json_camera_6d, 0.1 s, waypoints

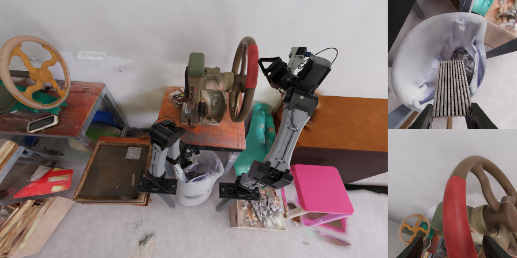R 272 -243 624, -46 -68 58, 62 23 75, 73. L -30 215 1065, 41 30 86, 43 77 -47, 45. Camera 916, 1 -53 -85
{"right": {"position": [0.272, -0.243, 0.624], "rotation": [0.643, -0.698, -0.315, 0.616, 0.227, 0.755], "gripper": 0.073}, "left": {"position": [-0.030, 0.215, 1.065], "rotation": [0.809, -0.558, -0.187, 0.427, 0.774, -0.467], "gripper": 0.045}}

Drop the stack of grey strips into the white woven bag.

{"right": {"position": [0.273, -0.244, 0.625], "rotation": [0.642, -0.698, -0.316, 0.622, 0.235, 0.747], "gripper": 0.073}, "left": {"position": [-0.024, 0.216, 1.064], "rotation": [0.803, -0.556, -0.215, 0.404, 0.772, -0.492], "gripper": 0.030}}
